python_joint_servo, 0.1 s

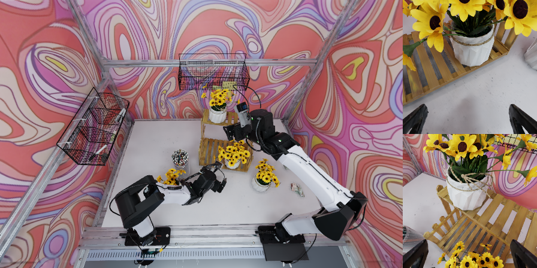R joints 31 82 85 -31 4 2, 382 -92 353, 80 39 -46, 44 -90 0, 93. L joints -58 95 37 26 -15 -9, 268 -27 87, 66 -54 -52, -64 -77 -1, 93. Camera -115 60 897, 63 -1 -77, -1 -100 0
right.servo_j([0.539, 1.425, 1.489, -0.545, 0.075, 0.039])
right.gripper.move(0.093)
left.servo_j([-1.004, 1.661, 0.647, 0.451, -0.261, -0.151])
left.gripper.move(0.093)

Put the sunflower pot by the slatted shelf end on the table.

right.servo_j([0.539, 1.431, 1.493, -0.545, 0.078, 0.041])
left.servo_j([-1.003, 1.667, 0.653, 0.450, -0.263, -0.152])
